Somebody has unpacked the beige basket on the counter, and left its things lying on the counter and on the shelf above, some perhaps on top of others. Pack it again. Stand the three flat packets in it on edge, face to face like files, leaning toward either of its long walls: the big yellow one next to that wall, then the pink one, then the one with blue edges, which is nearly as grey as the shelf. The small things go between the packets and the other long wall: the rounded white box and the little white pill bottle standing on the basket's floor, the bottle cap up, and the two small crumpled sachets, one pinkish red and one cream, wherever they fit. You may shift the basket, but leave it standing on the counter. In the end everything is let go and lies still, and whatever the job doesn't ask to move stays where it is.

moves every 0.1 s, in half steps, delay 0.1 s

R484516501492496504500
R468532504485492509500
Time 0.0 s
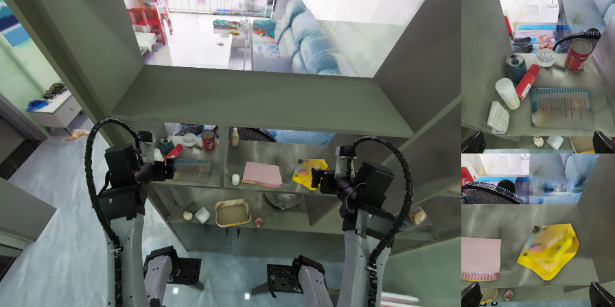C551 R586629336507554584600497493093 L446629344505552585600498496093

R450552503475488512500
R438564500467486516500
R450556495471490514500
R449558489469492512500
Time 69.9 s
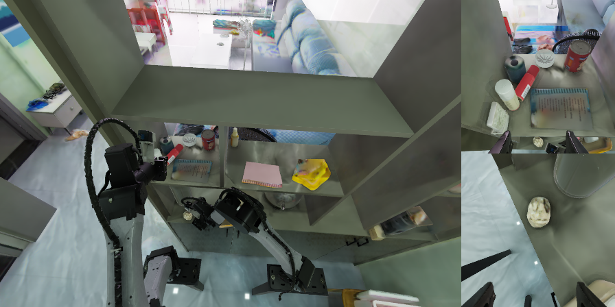C551 R464751338454585526546498589071 L446628344505552586600498495048

R452546527507506518500 L500506498
R446544531509506521500 L500506498
R434550538512508525500 L500506498
R453542525507506520500 L500506498
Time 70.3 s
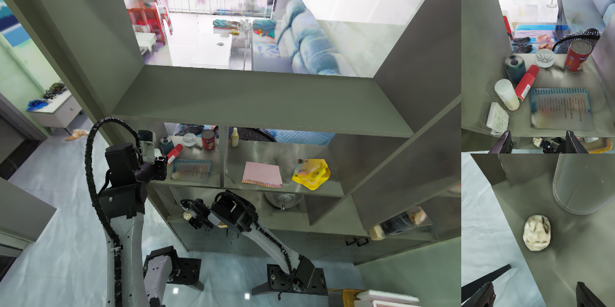C551 R457759343448580530549499587071 L446629345505552585600497495048

R463540518505504516500 L500506498
R465532518507504516500 L500504498
R459528523507504516500 L500504498
R469530516505504514500 L500504498
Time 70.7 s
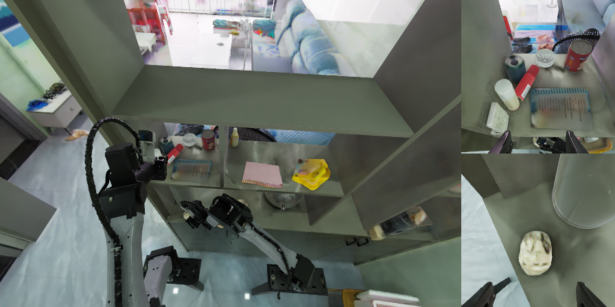C551 R452766346443575533550500586071 L446629345505552585600497496048

R478524507503502510500 L500504498
R482522505502502506500 L500504498
R484520503 L498504498
R484520505
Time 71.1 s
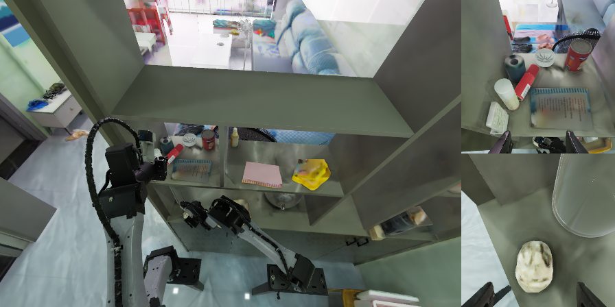C551 R449769348441573535551500586071 L446629345505552585600497496048

R488524501
R492526499
R494528496
R494530496
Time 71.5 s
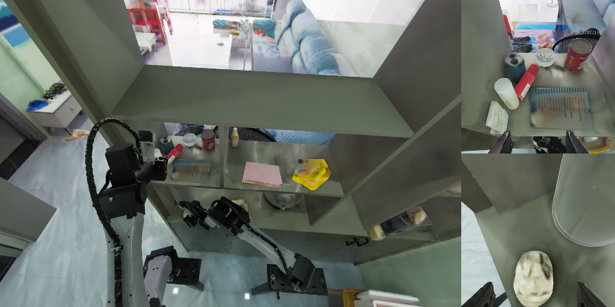C551 R447770349440571536551500586071 L446629345505552585600497496048

R498526494
R500524492
R501520492
R501520492
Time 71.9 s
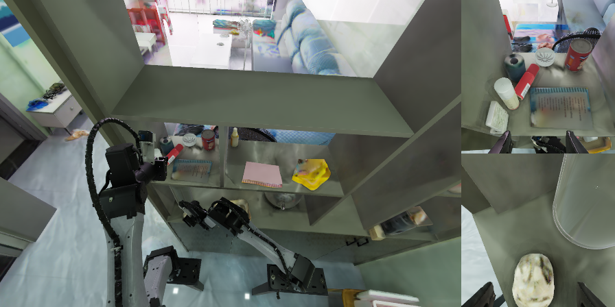C551 R446771350439571536551500586071 L446629345505552585600497496048

R501518492
R501518492
R501516492
R502510496
hold
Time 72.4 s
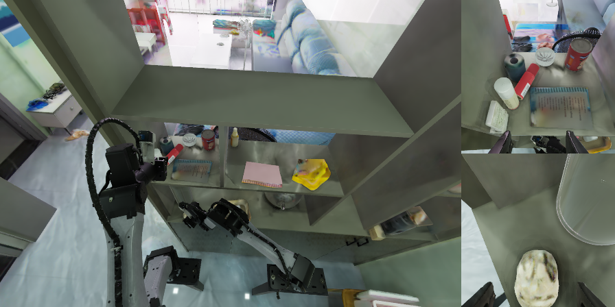C551 R447773349440572535551501586071 L446629345505553585600497496048

R498498504
R498496504
R500498504
R502500502
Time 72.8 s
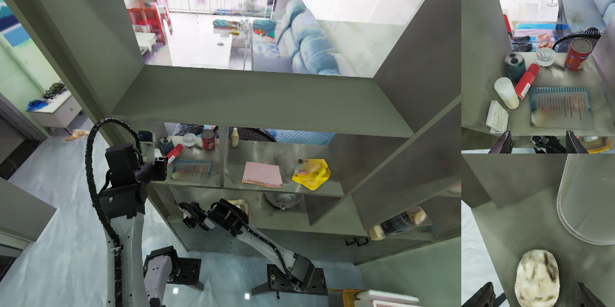C551 R446773349440572535552501586071 L446629345505553585600497496048

hold
R498510504500504500500
R495520508500510500500
R495520508500510500500
R496524502498506498500
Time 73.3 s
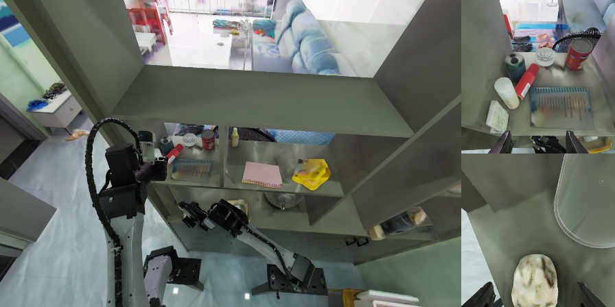C551 R446774350440571537553501585071 L446629345505553585600497496048

R498522498
R494520500
R496516498
R500518496
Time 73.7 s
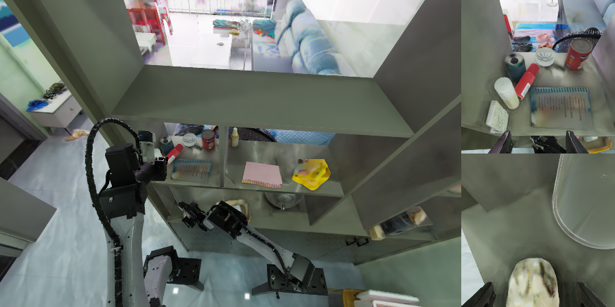C551 R445777351441571538555501583071 L446629345505553585600497496048

R502520496
R500518496
R500514496
R500508496
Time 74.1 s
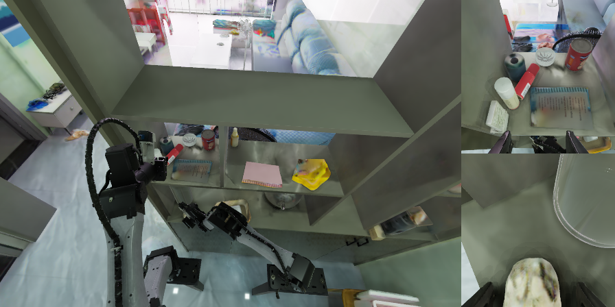C551 R445780351441572538555501583071 L446629345505553585600497496048

R502506494
R504506494
R504506494
R504506494
R504506494
R504506496
R502506496
R502506496
R504506496
R502506496
R504506496
R504506496
R504506496
R502506496
R502506496
R502504496
R504506496
R504506496500500498460
R504506496500500500460
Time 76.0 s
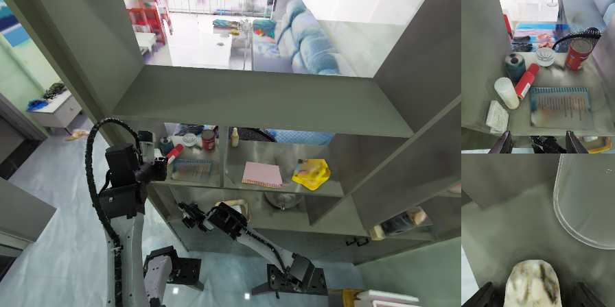C551 R444780351441571538556501583071 L446629345505553585600497496048

R506506500500500498467
R508506503500502498483
R508506503498502498483
R508504503498502498483
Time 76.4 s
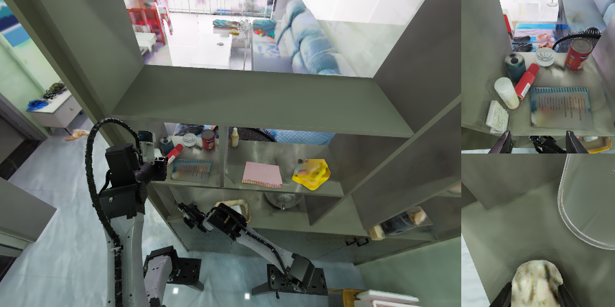C551 R444780350441571538555501583038 L446629345505553585600497496048

R506504502
R506506502
R506504500
R504504500
R504504498
R504504498
R504504500
R494464504502500502490
R487426509504500506490
R494392504504500506490
R492360506504500508490
R471362520509500513490
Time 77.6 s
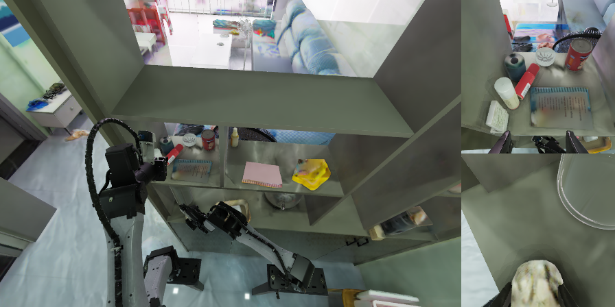C551 R450779346446576535555501583037 L446629345505553585600497496048

R444366538515500523490
R429380549520500527490
R469376552519510523490
R506360560521520521490
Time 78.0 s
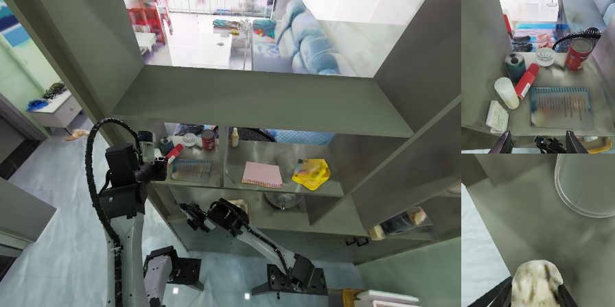C551 R452774345448579534555501583037 L446629345505553585600497496048

R498360560521520523490
R462362572524516531490
R434372572526510534490
R433386558522504531490
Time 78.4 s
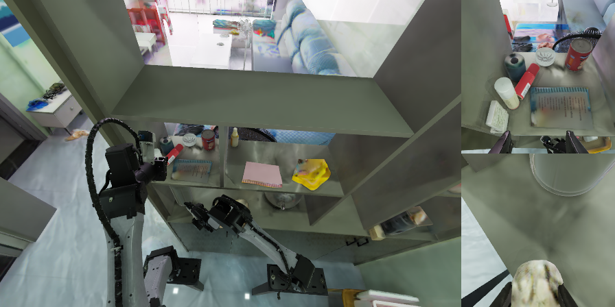C551 R460771345454580537561498579037 L446629345505553585600497496048

R464380560524514531490
R490368569526524530490
R510366571526530528490
R525374575526534526490
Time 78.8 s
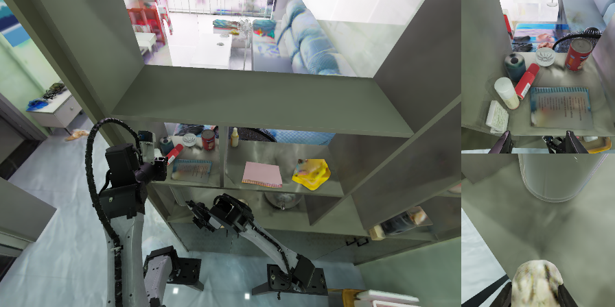C551 R463766347454578542566497576037 L446629345505553585600497496048

R532382570526536526490
R538390564526536524490
R542398558524536525490
R546402557524536525490
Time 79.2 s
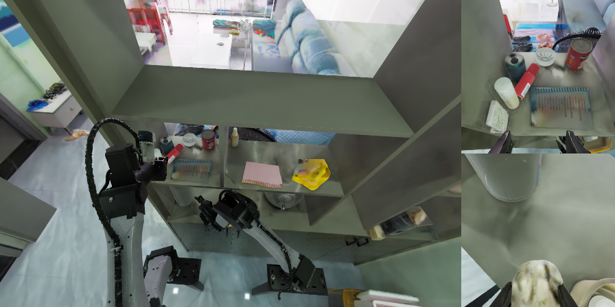C551 R473760351461576551576495565037 L446629345505553585600497496048

R550404555524536525490
R523410553524526525490
R523416549521524523490
R529422544519526523490
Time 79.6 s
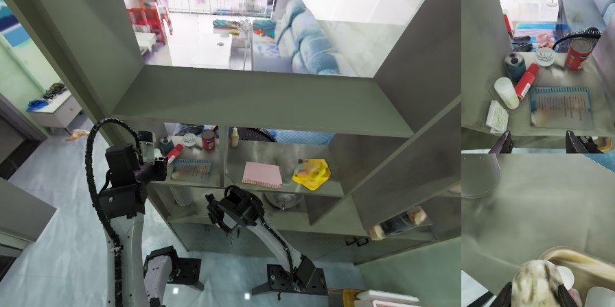C551 R487757353470575559586494551037 L446629345505553585600497496048

R546428537517528521490
R529430540519524521490
R529434540519524521490
R532434536517524523490
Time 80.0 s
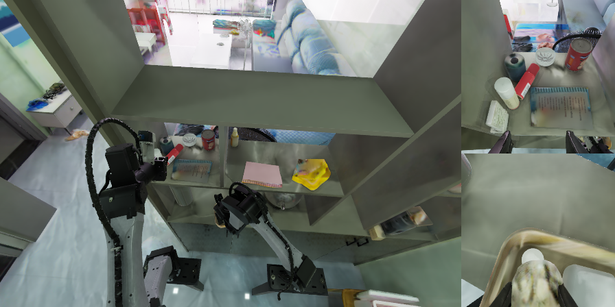C551 R497756352476575561590494542037 L446629345505553585600497496048

R548436531515528521490
R530436536517524521490
R528446538517524519490
R526454534517522519490
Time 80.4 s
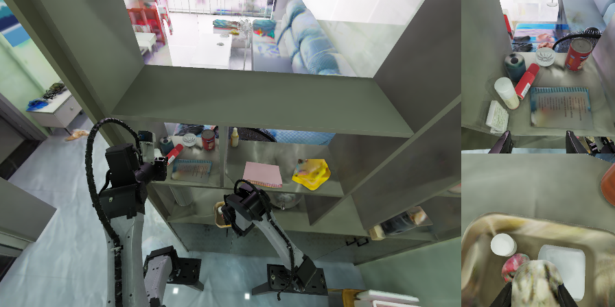C551 R509756351484576563595495531037 L446629345505553585600497496048

R536462530515522517490
R532464530515520515490
R514476535515516513490
R498486536515510513490
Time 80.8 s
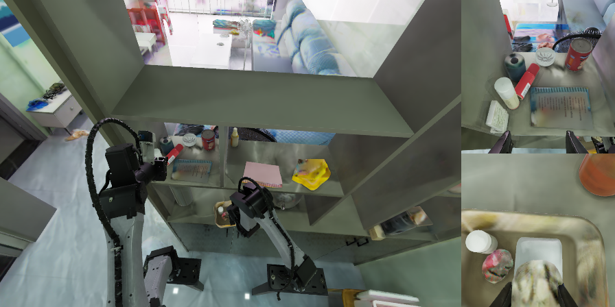C551 R517756350489577563598497522037 L446629345505553585600497496048

R492496537515506511490
R494502532513506509490
R494498530512504507490
R490490531513504509490
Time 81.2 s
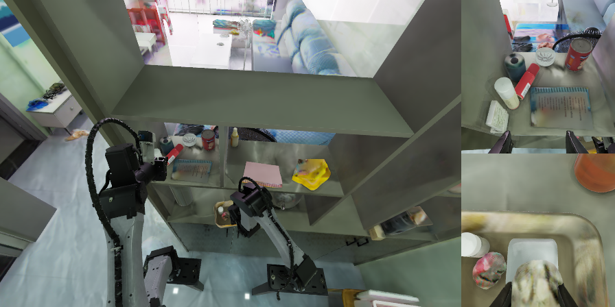C551 R519759351490576564598497519037 L446629345505553585600497496048

R486486535515504509490
R486488537515504509490
R486490537515502509490
R488488533515502509490
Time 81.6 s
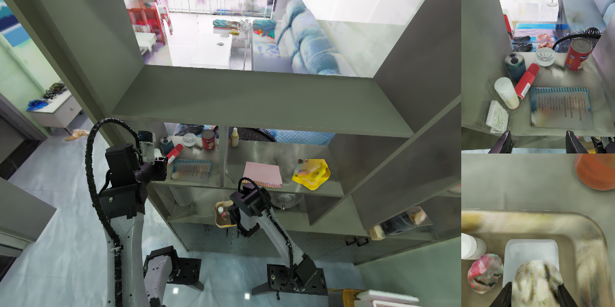C551 R519762352490577564598497518037 L446629345505553585600497496048

R488482531513502509490
R486478529513502509490
R484476529515502509490
R484476529515500509490
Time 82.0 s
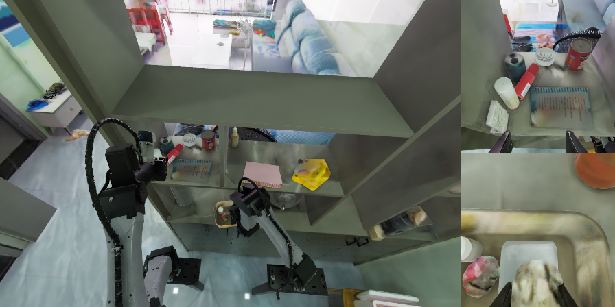C551 R519763352491576564598497518037 L446629345505553585600497496048

R486476527513500509490
R487478523510500507490
R491484517508502505490
R493488510506500504490
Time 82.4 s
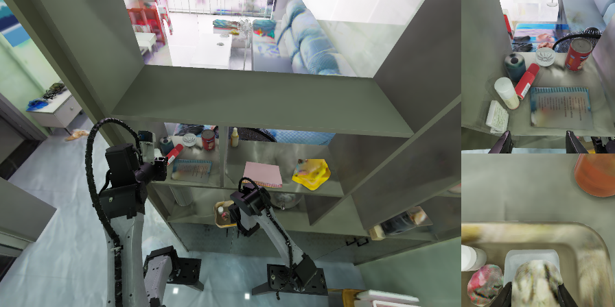C551 R518762355489574567599500517037 L446629345505553585600497496048

R494492506
R496494504
R498498500
hold
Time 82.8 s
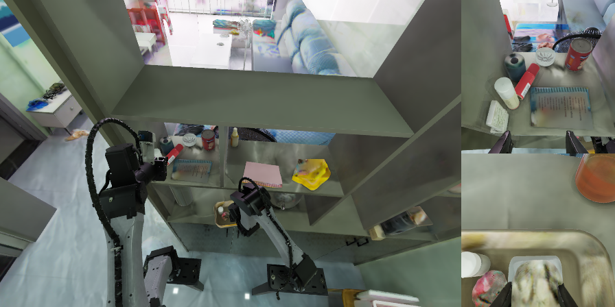C551 R517761356488572568599501517037 L446629345505553585600497496048

hold
R498516504
R498532506
R500544504
R506552494
R509536491
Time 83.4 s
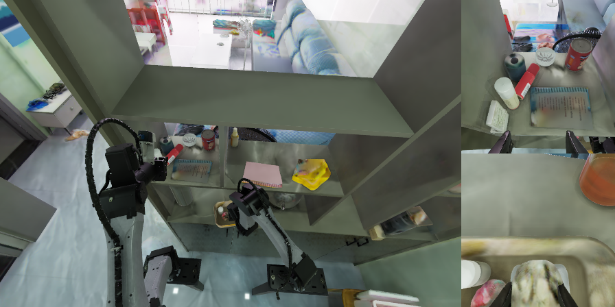C551 R516764358487571569599501517037 L446629345505553585600497496048

R506516496
R502504500500500500520
R502502500500500500520
R502502500500500500516
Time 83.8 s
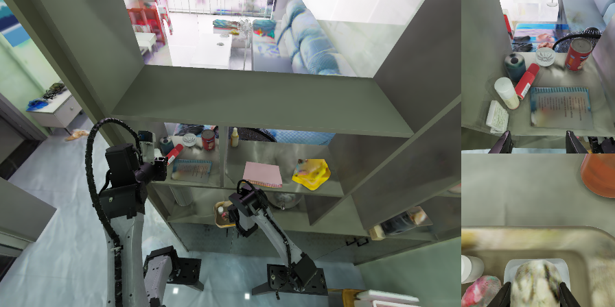C551 R516767357488572569599501517048 L446629345505553585600497496048

R502504498
R502504498
R502504498
R496476506502500502510
R489450513504500504510
R492434506504500504512
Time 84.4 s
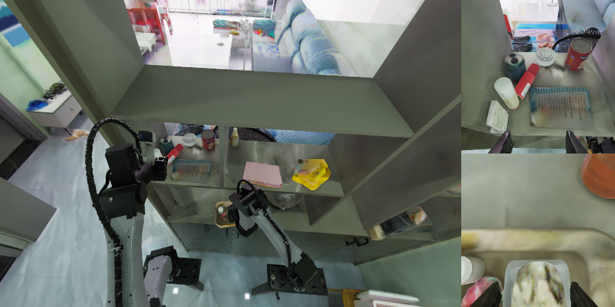C551 R517766357488572569599501517063 L446629345505553585600497496048

R492420504504500504507
R496428496502500502500
R503448486498500498500
R507470482496500496500
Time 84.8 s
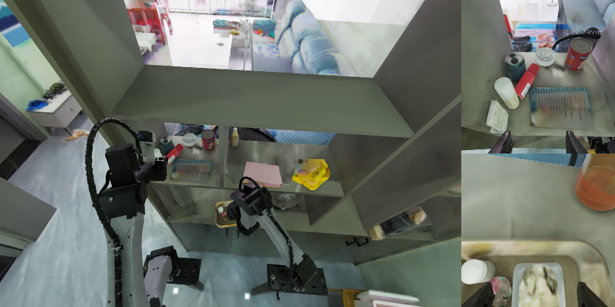C551 R516757357487570570599502517072 L446629345505553585600497496048

R507480484494502496500
R501484490
R496484496
R492484499
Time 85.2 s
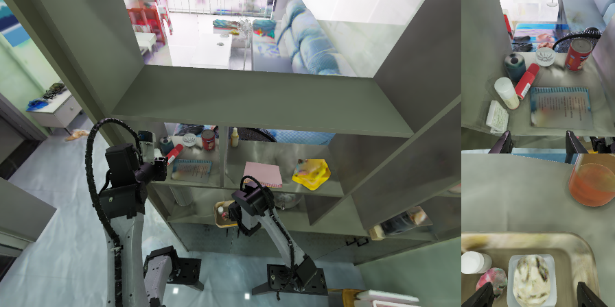C551 R519755355489572569599500516072 L446629345505553585600497496048

R492486499
R492484499
R492484499
R492486500
